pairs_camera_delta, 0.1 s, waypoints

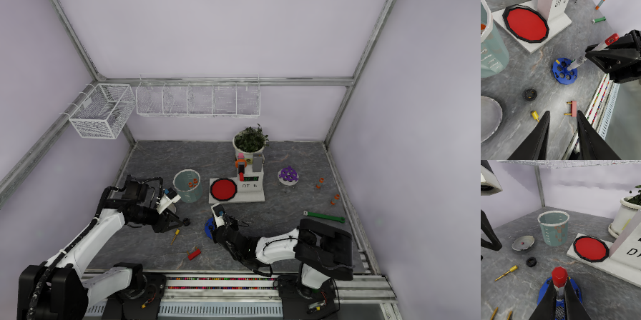R -97 219 808, -52 -43 74, 85 -38 37, 11. L -240 233 789, 69 35 63, 57 27 -77, 36. Camera 886, 0 -64 -77

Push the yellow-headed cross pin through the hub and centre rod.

R: position x=-2 y=+5 z=-3 rotation rx=-0.4 ry=-0.9 rz=-3.1 grip=-11 | L: position x=-16 y=+11 z=+12 rotation rx=-16.9 ry=-17.9 rz=+5.6 grip=-1
